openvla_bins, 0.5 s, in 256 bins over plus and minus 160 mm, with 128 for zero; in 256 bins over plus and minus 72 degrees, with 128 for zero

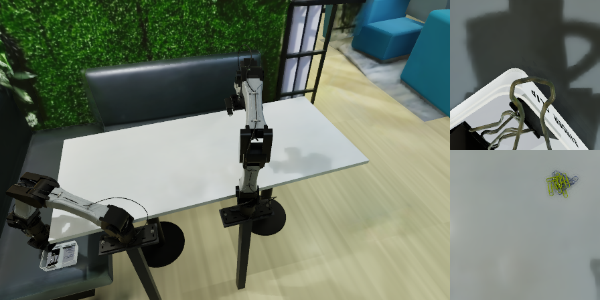R 65 -152 1133, -11 36 93, 97 -15 17, 92. L -792 435 1279, -3 74 67, 36 -61 70, 39. Camera 963, 0 -73 -68

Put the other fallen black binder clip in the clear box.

128 128 128 128 128 128 255 142 147 98 130 176 170 0
